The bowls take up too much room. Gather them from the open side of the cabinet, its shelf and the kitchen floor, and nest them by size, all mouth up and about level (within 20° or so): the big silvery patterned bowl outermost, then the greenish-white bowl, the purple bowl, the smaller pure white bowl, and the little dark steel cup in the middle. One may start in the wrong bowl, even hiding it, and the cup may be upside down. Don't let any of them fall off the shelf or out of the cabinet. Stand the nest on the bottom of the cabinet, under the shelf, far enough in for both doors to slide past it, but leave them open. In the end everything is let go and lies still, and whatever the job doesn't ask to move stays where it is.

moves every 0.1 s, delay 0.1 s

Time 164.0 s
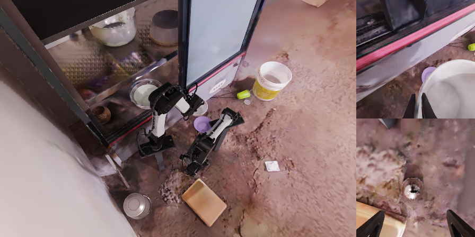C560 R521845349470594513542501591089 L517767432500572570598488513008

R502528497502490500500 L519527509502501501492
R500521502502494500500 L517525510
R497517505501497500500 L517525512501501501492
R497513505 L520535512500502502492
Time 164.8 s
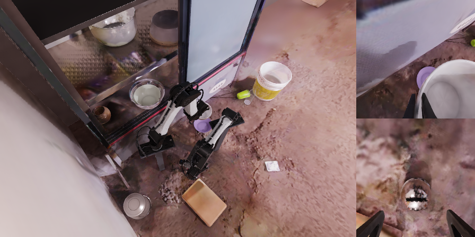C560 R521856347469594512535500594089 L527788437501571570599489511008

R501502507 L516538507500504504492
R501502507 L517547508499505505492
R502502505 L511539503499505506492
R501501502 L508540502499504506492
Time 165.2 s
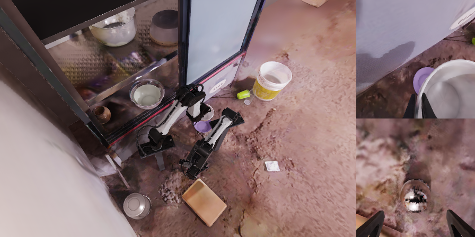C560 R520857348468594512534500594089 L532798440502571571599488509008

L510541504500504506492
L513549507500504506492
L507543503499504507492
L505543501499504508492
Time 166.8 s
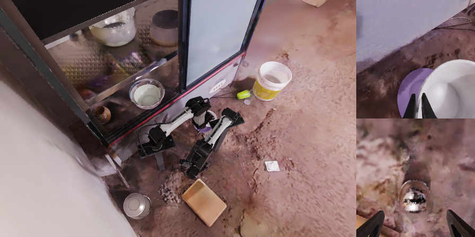C560 R521857348468594512534500594089 L545833449504567574599490503008

L493527492498502507492
L494527492498502507492
L493526492498502507492
L491524491498502507492
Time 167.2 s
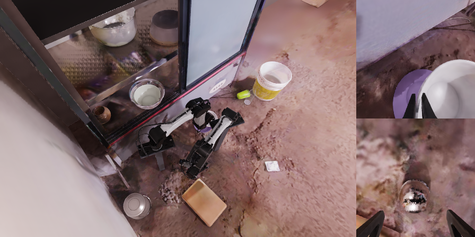C560 R521857348468594512534500594089 L547835451505566575599489503008

L490523490497502507492
L490521490497502507492
L490520490498502507492
L490519490498502507492
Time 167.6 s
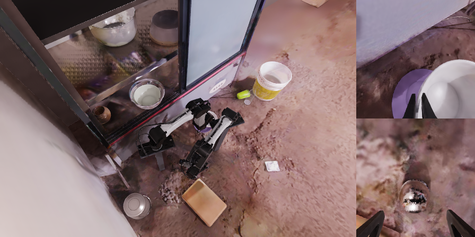C560 R521857348468594512534500594089 L547836451505566575599489503008

L490519490498502507492
L491519491498502507492
L491518491498502507492
L491516491498502506492
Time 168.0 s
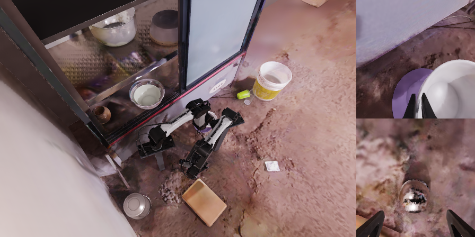C560 R521857348468594512534500594089 L546838450505566575599490502008

L492510493498501505492
L496505497499500503492
L498501499
hold
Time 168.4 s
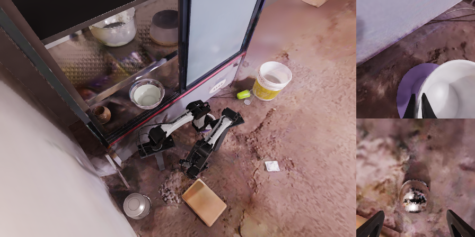C560 R521857348468594512534500594089 L544841448503567574600494501008

hold
hold
hold
hold
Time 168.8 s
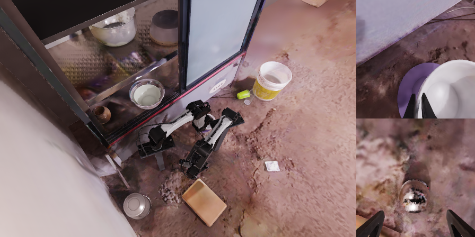C560 R521857348468594512534500594089 L544841448502567574600495501008

hold
hold
R502507500 L495508502495497495505
R505514499501499499500 L490517503490494491500
R501525500 L485526506489492491500
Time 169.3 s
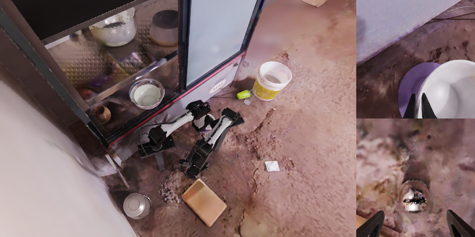C560 R521858349469594512534499594089 L544842448502568573600495502008

R496531500 L481533508489491492500
R492528499 L483536507492493494500
R492522500500500500500 L489536503494496495500
R494514502 L497530500496498495500
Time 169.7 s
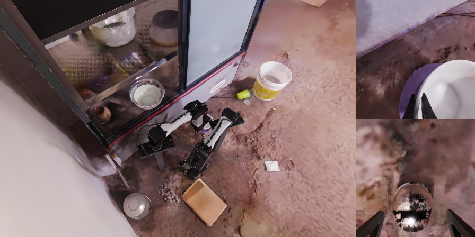C560 R521867348468594512534500594089 L540850451501572570599490509008

R495508502 L500524500497499495500
R498504501 L501514501497499495500
R498503500 L501508501497499496500
R498502500501499499495 L500505501497499496514
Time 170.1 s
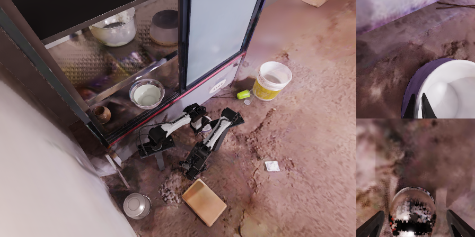C560 R520869349468594512535500594089 L540856451501572569599489510008

R498502501501499499495 L500505500497500496512
R499502501501499499490 L499505500497500496508
R499502501501499499490 L498506499497500497500
R500502501501499499490 L498506499497500497500
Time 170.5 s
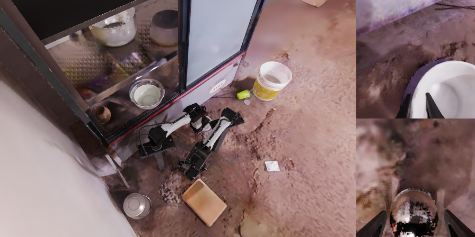C560 R519869349468594512534500594080 L540856451501572569599489510020

R501501501501499500490 L498505499497500497500
R495489493498500501490 L508488505500500494500
R488477485496500503490 L517470511504500492500
R493473491498500502490 L515464506504499493500
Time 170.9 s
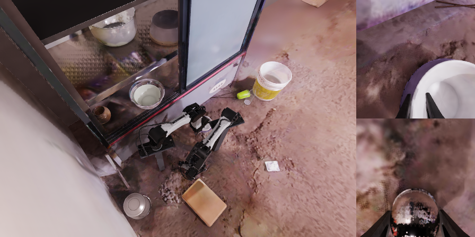C560 R520869349469594513533498594066 L540857451503573568599487510020

R494470493498500502490 L515459506504499494500
R490473488497500503495 L519458510505500494500
R487479484496500504495 L516464510505500495500
R484483481495500504495 L511472506503500496500
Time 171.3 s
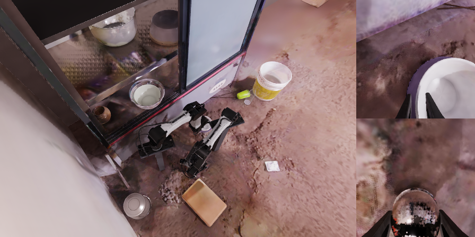C560 R523865353472595516533494594065 L538853449503574568598486511020

R483484480494500504505 L507478501502500498500
R483484480494500505500 L506480501
R483484479494501505500 L509478503502500498500
R483484479494500505500 L511477505503500498500
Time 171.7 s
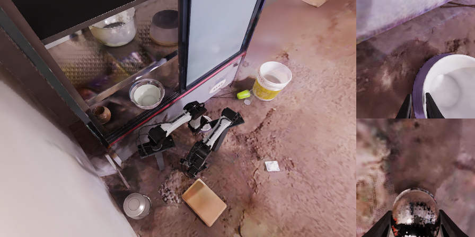C560 R523865354472595517533493594065 L535853446501575566599488512020

R483486479494501505500 L513476506503500498500
R488490484495501504500 L513476506503501498500
R495496493 L513476506503501498500
L515475507503501497500
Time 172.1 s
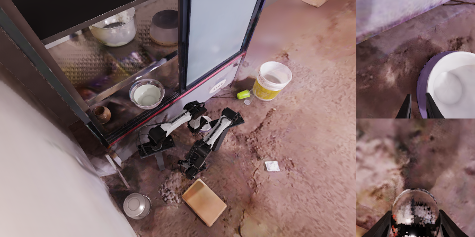C560 R518860348468594511533500594065 L534853445500576565599489513020

R504502503 L517475509504501497500
R504502503 L518475510504501496500
R503502503 L518476510504501496500
R503502503 L518477509504501497500
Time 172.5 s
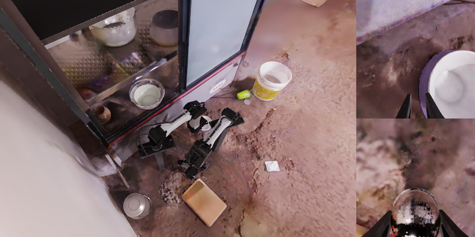C560 R518860348468594511533500594065 L533852444500576565599489513020

R503502502 L518477510504501497500
R503502502 L517479510504501497500
R502502502 L512485507503500498500
R502502503 L504494502
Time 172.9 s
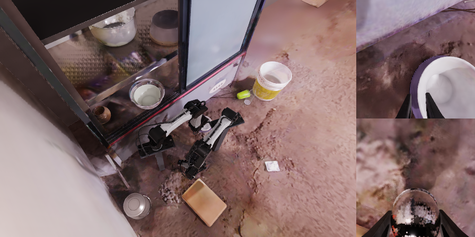C560 R518860348468594511534500594065 L538847447503574567598486511020

R502502502 L497502498
R502502502 L494504497
R502502502 L494504498
R502502502 L494504498
R502502502 L495503498
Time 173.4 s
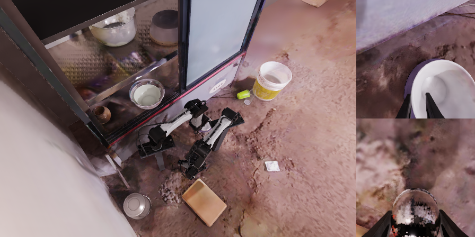C560 R518860348468594511534500594065 L539846447504573568598485511020

R502502502 L495504498
R501502502 L496504498
R501501502 L496504498
R502501503 L497504498
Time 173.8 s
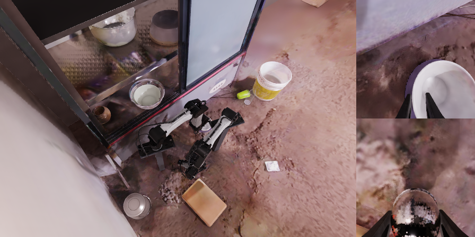C560 R518860348468594511534500594065 L539846447503573568598485512020

R502502503 L497504497
R502501502 L497504498
R502501502 L497504498
R502501502 L497503498
R501501502 L497503498
R501501502 L498503498
L498503498
L498503498
L498502499
L498502499
R507496508507497498500 L495506491492501501540
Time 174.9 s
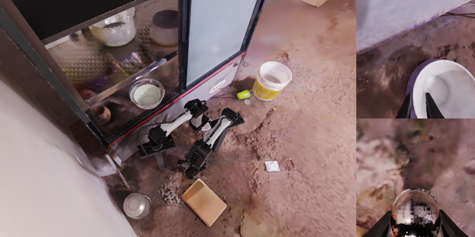C560 R519861348468594512534500594065 L539846447502573568598486512020

R514491516514495495500 L491510483484502501540
R518483525521493494500 L492507475477504501540
R519474529526491493500 L498499471473505498530
R513464526527490494500 L507483477473505495521
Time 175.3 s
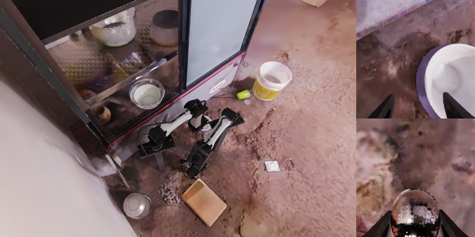C560 R524860354472594521531488594065 L533851439499583556599493511076

R506456518526490495500 L517469485474504492506
R501451512524489496500 L522461488475505491500
R503449512525488496500 L520461485474506491500
R507447518527488495500 L514462478472507492500
